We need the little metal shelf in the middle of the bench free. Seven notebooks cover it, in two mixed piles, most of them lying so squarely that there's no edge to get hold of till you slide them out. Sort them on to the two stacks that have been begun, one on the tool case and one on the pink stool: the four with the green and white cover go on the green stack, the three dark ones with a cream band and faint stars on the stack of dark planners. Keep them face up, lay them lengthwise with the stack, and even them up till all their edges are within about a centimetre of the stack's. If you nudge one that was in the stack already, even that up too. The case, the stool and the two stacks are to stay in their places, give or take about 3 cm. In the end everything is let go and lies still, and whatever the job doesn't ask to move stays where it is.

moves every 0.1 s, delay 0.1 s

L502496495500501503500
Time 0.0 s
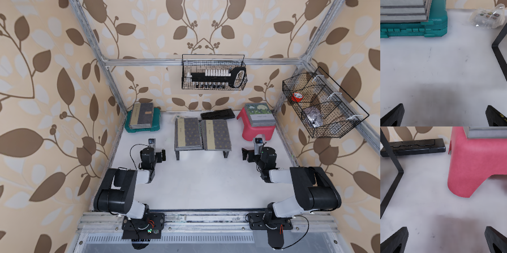C551 R592711374490548587599501510096 L448709373494555583600505504095

L504492490501503506500
L513485477502506514493
L521480466503509521493
L535476455503513530490
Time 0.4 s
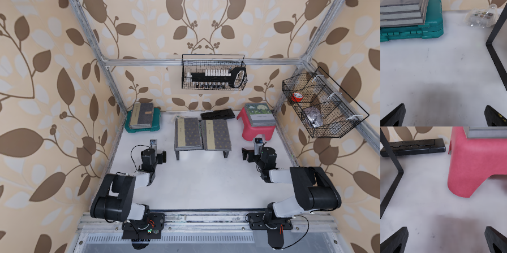C551 R592711374490548587599501510096 L451706369495553585599511499091

L539475450503513538494
L545478452504512543492
L542483455505509547494
L543485465508506548491
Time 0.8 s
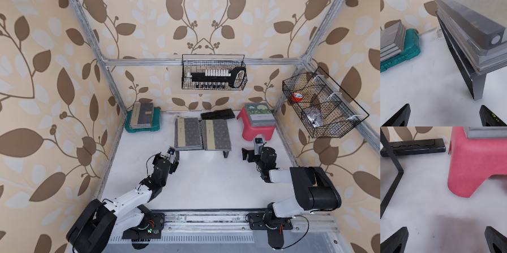C551 R592711374490548587599501510096 L473696353503544590588541477079

L547474476514505546494
L554467486519503541492
L559465491521503537495
L564464494522502533494
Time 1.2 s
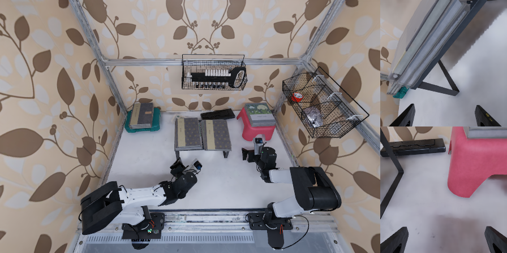C551 R592711374490548587599501510096 L497694342501534594551581471068

L568462496523502529500
L568462498522501525500
L565463499520500523500
L555466500517498519500
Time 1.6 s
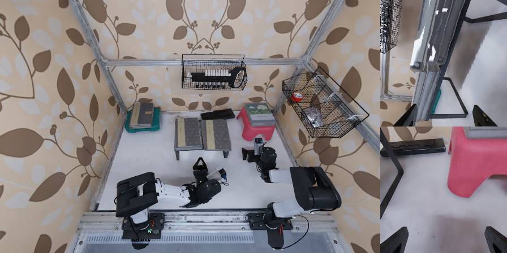C551 R592711374490548587599501510096 L518689341502517598523596483065

L547468500515497516500
L533473502512497513500
L525478503509497511500
L514482505506497507500
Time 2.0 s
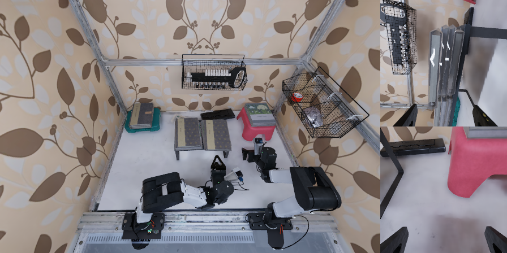C551 R592711374490548587599501510096 L534684342501503600502600497065

L508486506505497504500
L503491504503498502500
L501495502
L500496502
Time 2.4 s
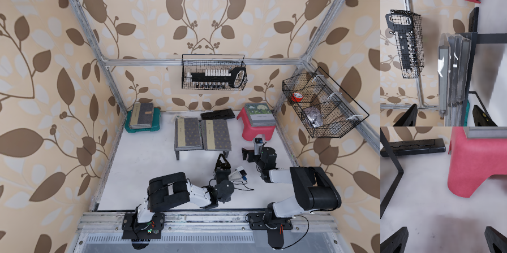C551 R592711374490548587599501510096 L537681342501500600497600500065

L500497502
L500497502501498498500
L500498502501498497500
L501498502
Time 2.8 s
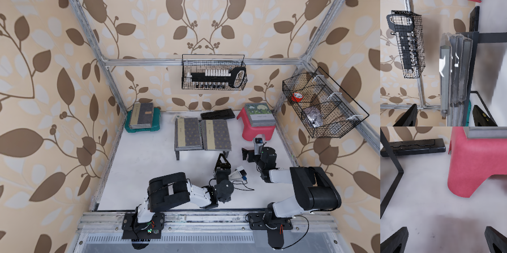C551 R592711374490548587599501510096 L537680343500499600497600501065

hold
hold
hold
hold
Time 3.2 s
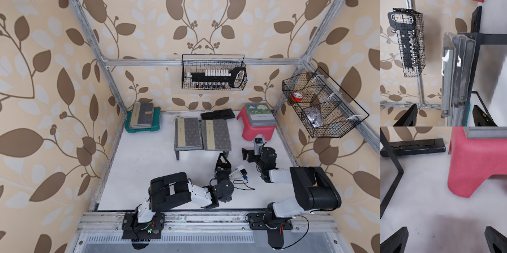C551 R592711374490548587599501510096 L537680343499498600498600502065

hold
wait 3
L500501507
L499501515
L498501526
